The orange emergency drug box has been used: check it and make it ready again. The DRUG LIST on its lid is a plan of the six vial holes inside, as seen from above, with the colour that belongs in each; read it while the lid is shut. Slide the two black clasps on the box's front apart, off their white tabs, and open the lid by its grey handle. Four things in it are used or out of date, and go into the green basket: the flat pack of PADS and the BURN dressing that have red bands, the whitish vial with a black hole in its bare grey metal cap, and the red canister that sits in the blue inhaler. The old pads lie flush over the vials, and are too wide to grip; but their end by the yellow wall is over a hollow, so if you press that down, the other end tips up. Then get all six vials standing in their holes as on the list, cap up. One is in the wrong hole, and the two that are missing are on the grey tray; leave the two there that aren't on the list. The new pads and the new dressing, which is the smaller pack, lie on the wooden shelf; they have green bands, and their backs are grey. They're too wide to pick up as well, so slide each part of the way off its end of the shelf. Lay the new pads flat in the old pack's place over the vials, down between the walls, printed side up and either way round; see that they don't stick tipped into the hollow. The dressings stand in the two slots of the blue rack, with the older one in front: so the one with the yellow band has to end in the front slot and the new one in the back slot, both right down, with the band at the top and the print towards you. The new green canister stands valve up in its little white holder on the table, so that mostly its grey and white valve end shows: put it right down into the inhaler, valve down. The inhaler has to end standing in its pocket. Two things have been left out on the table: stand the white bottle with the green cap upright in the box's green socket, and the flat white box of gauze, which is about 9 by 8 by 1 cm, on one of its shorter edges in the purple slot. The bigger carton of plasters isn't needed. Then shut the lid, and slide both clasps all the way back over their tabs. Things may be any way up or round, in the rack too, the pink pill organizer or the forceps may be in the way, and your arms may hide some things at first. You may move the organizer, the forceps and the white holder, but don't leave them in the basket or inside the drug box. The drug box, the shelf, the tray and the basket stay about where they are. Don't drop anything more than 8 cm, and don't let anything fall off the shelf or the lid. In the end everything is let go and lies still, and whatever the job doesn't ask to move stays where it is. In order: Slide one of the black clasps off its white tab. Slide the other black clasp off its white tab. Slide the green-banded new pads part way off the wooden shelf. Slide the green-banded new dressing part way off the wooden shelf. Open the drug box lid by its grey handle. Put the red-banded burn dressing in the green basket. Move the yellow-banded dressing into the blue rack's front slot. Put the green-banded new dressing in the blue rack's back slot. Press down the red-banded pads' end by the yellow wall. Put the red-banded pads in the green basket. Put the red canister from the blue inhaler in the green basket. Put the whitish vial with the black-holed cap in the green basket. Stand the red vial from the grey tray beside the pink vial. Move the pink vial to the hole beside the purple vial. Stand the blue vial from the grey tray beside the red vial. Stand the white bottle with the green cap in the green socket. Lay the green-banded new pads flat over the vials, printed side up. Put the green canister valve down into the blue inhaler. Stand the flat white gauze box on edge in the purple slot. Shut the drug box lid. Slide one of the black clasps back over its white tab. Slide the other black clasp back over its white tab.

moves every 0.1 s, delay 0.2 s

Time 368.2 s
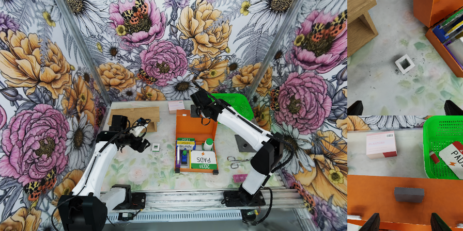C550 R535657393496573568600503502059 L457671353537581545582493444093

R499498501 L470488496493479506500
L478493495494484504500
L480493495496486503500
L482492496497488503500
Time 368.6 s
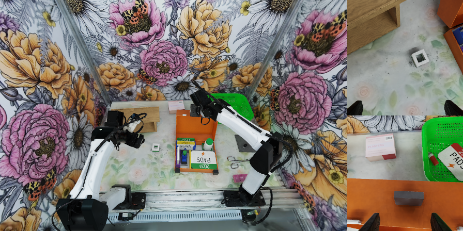C550 R535657393497573569600503501059 L449667353524585546591496459093

L483490497498488503500
L484490498499489503500
L485491498499489503500
L484491498499489503500
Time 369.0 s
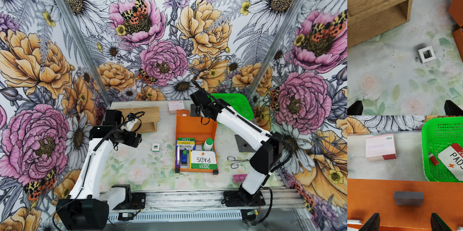C550 R535657393497573569600504501059 L446666353518587546594498466093

L484490498499490502500
L487491498499491502500
L490493498499493501500
L493494498500495501500
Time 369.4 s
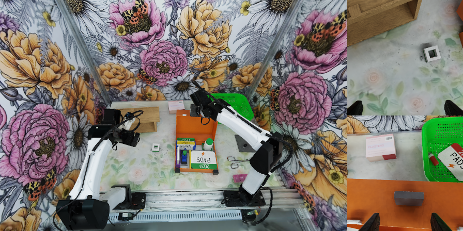C550 R535657393497573569600504501059 L443665352514588546596500471093

L494494499500495500500
L495493499500495500500
L495494499500495500500
L495495499500496500500
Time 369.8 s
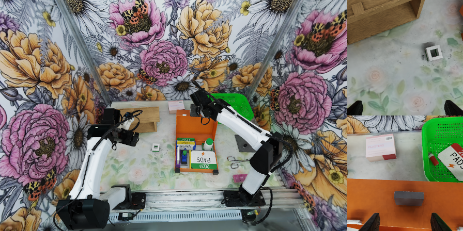C550 R535657393497573569600504501059 L443665352513588545596500473093

L496497499
L498499499
hold
hold
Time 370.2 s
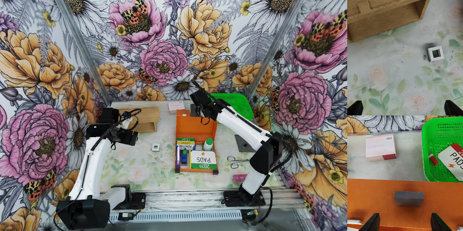C550 R535657393497573569600504501059 L442663352511588545597500476093

hold
R501501502
R501504504499501500500
R501504505
R502506506498501499500
R503509507498502499500
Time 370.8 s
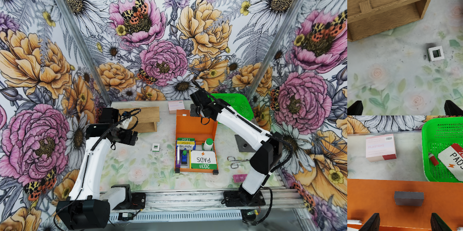C550 R535656394497572569600504501059 L441663352511588545597500477093

R503510506498502499500
R503511506497502499500
R503511507497502499500
R503510506498501499500
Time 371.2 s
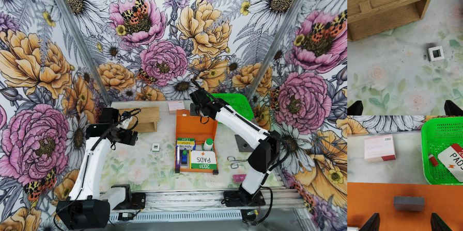C550 R535658395498573568600503500059 L441663352511588545597500477093

R503511505497501498500
R503512505497501498500
R502512506497501498500
R503513506497501498500
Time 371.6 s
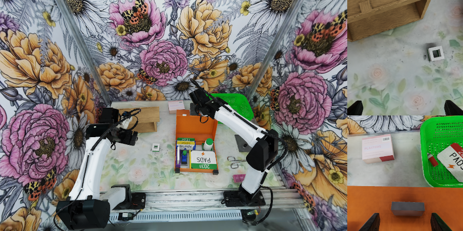C550 R535659397499574568600503498059 L441663352511588545597500477093

R503511506497501499500
R503510505
R502510505498501499500
R502512505497501499500
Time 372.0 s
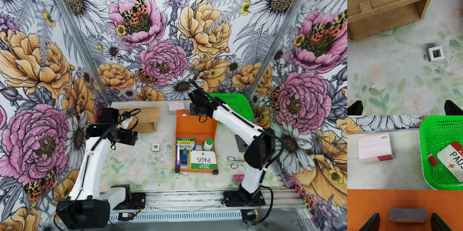C550 R535662399501575567600502497059 L441663352511588545597500477093

R501511506
R501509505
R502507502
R501505501
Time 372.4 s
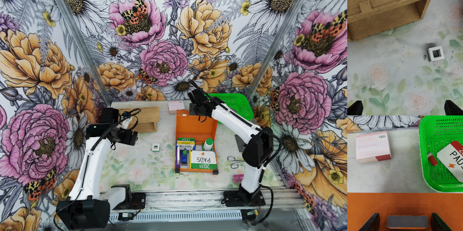C550 R535664400502575566600501496059 L441663352511588545597500477093

R501505500
R501504500
R501504500
R501504500
R500503500
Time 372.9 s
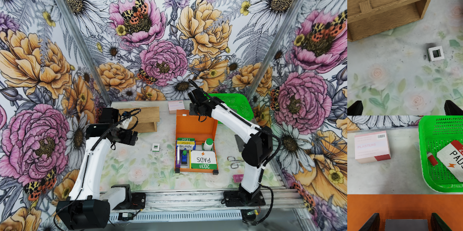C550 R536664401502576565600501496059 L441663352511588545597500477093

R500502499
hold
hold
hold
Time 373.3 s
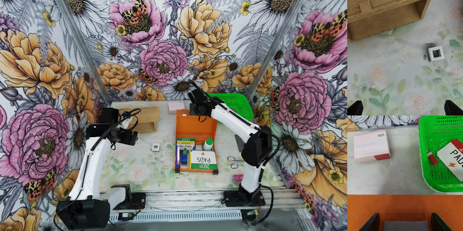C550 R536665401502576565600501496059 L441663352511588545597500477093

R500500499500500499495
R500500499500500499495
R500500500500500499494
R500500500500500499494
R500499500501500500494
R500499500501500500494
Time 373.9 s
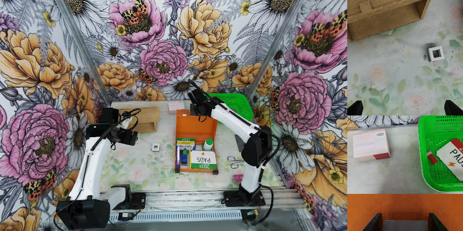C550 R536665401502577564600500496051 L441663352511588546597500477093

R500499501501500500494
R500499501501500500494
R501499501501500500494
R500499501501500500494
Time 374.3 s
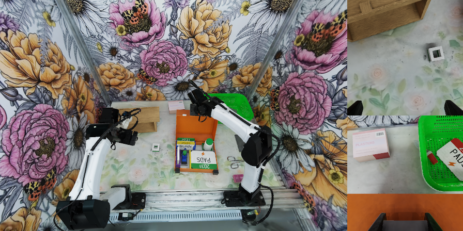C550 R536665401502577564600500496042 L441663352511588546597500477093

R500499501501500500494
R500499500501500500495
R500499501501500500495
R500499501501500500507
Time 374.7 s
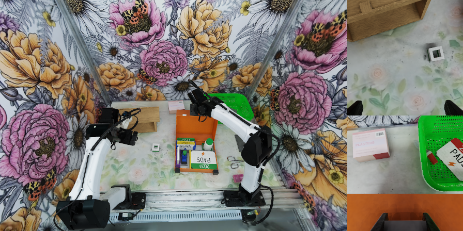C550 R536665401502577564600500496040 L441663352511588546597500477093

hold
hold
hold
R501497494
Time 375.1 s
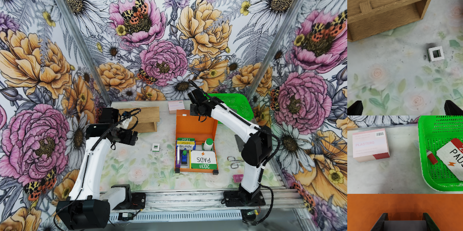C550 R536665401502577564600500496040 L441663352511588546597500477093

R502494487500501500500
R502490474
R504485460498502499500
R503483448497502499500
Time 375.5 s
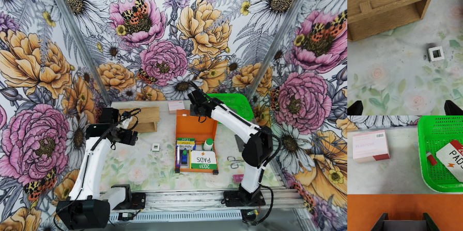C550 R536665400503575566600500496040 L441663352511588546597500477093

R503483439496503500500
R504487442495502500500
R504492441495502500500
R503496441495502500500
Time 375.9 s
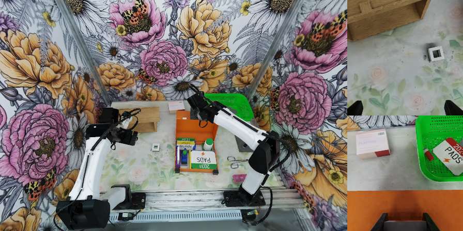C550 R535660388504573568600500495040 L441663352511588546597500477093

R503498440495502500500
R503503440494502500500
R502507441494501500500
R502510442494501501500
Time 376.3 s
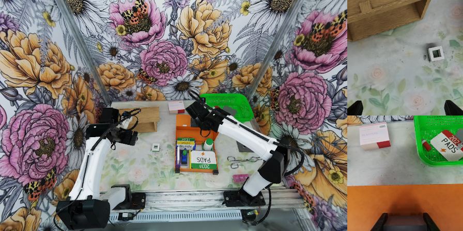C550 R535658374504573569600500494040 L441663352511588545597500477093

R502515442494501501500
R501519443494500501500
R501521446494500501500
R500525448493500501500
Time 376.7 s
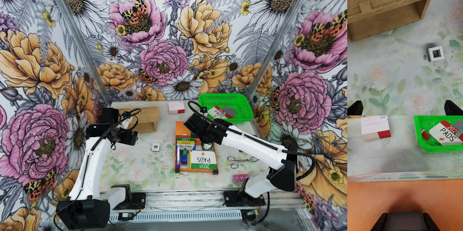C550 R534661360504571570600501493040 L441663352511588545597500477093

R499529450492500501500
R499531451492500501500
R498535453492500501500
R497539456492500501500
